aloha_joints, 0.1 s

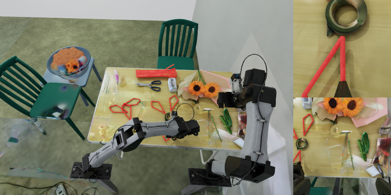R joints -12 77 97 -84 -6 -12, 273 -353 317, 46 1 -89, 1 -100 0, 92. L joints -70 140 117 -63 -26 -72, 241 -120 32, 43 10 -90, 8 -99 -8, 2. Camera -185 1 985, 57 3 -82, 5 -100 -1
[-1.214, 2.452, 2.038, -1.093, -0.461, -1.258, 0.02, -0.218, 1.337, 1.702, -1.468, -0.108, -0.210, 1.00]

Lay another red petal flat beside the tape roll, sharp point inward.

[-1.223, 2.454, 2.005, -1.088, -0.501, -1.248, 0.00, -0.218, 1.337, 1.702, -1.468, -0.108, -0.210, 1.00]
